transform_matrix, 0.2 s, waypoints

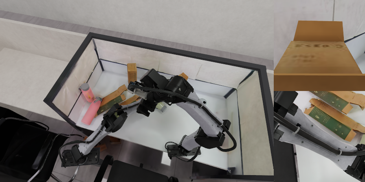R 181 -65 351, 21 43 -88, 88 -47 -2, 91. L 390 -325 169, 51 -86 -6, -86 -51 2, 61. Camera -118 -24 982, 50 -3 -86, -7 -100 -1
right matrix: 0.415 0.885 0.213 0.181 0.771 -0.466 0.433 -0.065 0.483 -0.015 -0.876 0.351; gripper: 0.091
left matrix: 0.048 -0.860 0.508 0.390 -0.042 -0.510 -0.859 -0.325 0.998 0.020 -0.060 0.169; gripper: 0.061

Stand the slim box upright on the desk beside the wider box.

right matrix: 0.414 0.885 0.213 0.180 0.771 -0.466 0.434 -0.065 0.483 -0.016 -0.875 0.351; gripper: 0.092
left matrix: 0.040 -0.864 0.502 0.381 -0.040 -0.503 -0.863 -0.330 0.998 0.015 -0.055 0.157; gripper: 0.050
